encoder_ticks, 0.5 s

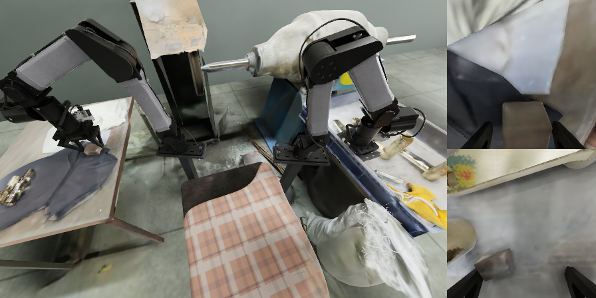R joints -88 70 26 -31 -6 -17, 30 -459 15, 13 -24 -96, -94 -33 -4, 92. L joints 107 97 79 -71 1 87, -93 544 127, 0 1 -100, 34 -94 -1, 65. Camera -415 -9 559, 62 11 -78, 11 -99 -5
1042,2849,2345,1699,1978,1859,92,3266,3155,2949,1243,2056,3040,65

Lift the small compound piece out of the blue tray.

969,2883,2384,1680,1952,1757,91,3265,3157,2946,1246,2055,3039,66
